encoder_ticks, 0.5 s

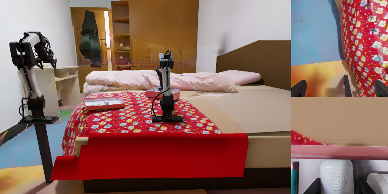R joints -2 118 87 -31 15 24, 492 -472 56, 44 -27 -86, -51 -86 1, 52. L joints 13 78 99 -84 6 12, 275 455 307, 47 0 -88, -2 -100 -1, 94. Camera -961 -251 404, 97 -2 -26, -2 -100 0
2021,3393,3036,1691,2213,2326,52,2191,2930,3177,1087,2112,2188,94

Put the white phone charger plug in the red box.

2025,3352,3087,1596,2212,2331,52,2191,2930,3177,1087,2112,2188,94
